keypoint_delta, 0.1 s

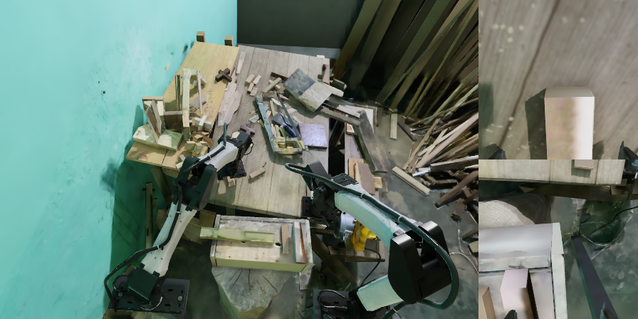R 248 866 372, 1 99 13, 99 0 -11, 49. L -27 1026 612, -10 99 11, 97 7 25, 69. Camera 1076, 1 83 56, 100 -1 0

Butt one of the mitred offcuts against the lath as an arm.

R500500500496500501505500500 L498511503505501501496501498
